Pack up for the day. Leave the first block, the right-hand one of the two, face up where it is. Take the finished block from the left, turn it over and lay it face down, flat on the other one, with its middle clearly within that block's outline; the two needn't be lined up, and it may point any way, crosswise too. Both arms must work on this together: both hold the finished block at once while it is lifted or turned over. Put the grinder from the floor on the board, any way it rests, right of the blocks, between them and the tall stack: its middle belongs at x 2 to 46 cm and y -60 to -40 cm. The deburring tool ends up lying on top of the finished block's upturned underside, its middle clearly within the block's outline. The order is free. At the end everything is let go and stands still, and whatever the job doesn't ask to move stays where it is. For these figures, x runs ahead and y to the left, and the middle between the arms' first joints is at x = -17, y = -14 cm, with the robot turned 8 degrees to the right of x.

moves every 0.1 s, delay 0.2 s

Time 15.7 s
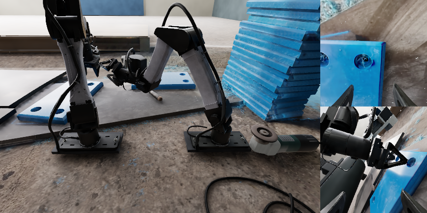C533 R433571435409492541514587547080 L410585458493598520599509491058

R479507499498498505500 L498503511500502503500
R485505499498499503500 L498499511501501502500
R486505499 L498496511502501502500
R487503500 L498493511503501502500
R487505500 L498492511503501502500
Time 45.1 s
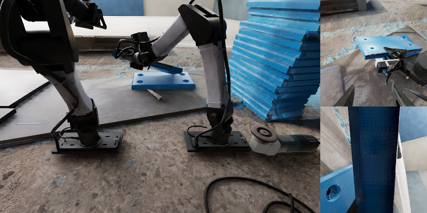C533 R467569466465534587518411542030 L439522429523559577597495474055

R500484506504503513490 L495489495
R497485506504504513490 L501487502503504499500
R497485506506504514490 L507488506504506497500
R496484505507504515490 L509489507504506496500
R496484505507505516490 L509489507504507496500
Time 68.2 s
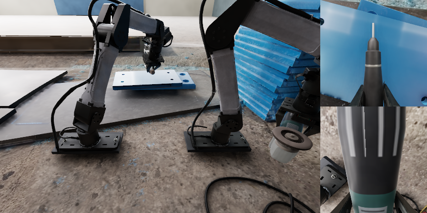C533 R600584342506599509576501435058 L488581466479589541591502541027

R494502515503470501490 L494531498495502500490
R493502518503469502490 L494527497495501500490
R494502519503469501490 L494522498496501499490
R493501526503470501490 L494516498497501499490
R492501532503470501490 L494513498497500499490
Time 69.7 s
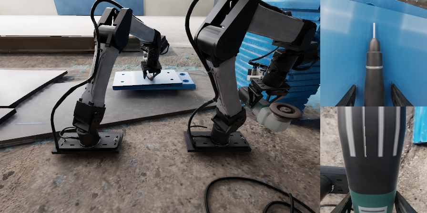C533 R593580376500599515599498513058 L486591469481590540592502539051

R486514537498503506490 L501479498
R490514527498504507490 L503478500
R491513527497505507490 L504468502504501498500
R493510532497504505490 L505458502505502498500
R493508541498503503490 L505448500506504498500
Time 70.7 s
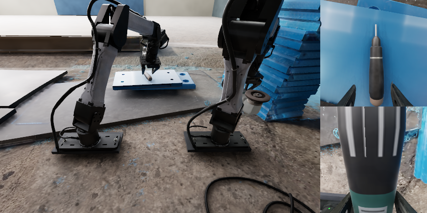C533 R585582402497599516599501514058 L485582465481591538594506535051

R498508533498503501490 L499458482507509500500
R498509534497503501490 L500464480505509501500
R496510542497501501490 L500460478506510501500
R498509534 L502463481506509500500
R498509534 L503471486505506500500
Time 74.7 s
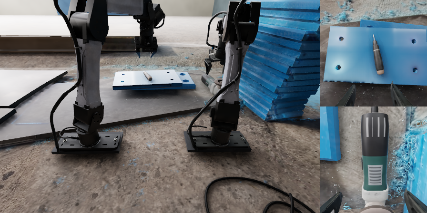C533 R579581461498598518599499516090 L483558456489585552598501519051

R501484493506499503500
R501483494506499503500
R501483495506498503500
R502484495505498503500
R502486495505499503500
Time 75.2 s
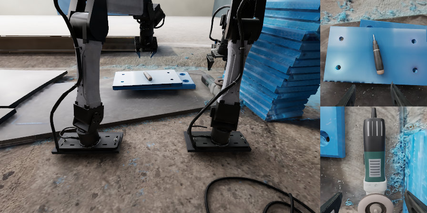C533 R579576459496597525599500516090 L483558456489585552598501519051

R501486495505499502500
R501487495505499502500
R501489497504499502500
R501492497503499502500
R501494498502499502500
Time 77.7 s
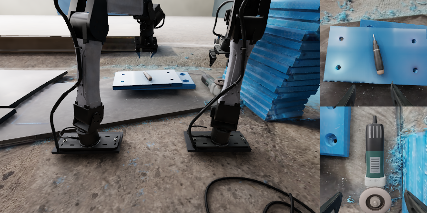C533 R579570457493595531599502517090 L483559456489585552598501519051

done
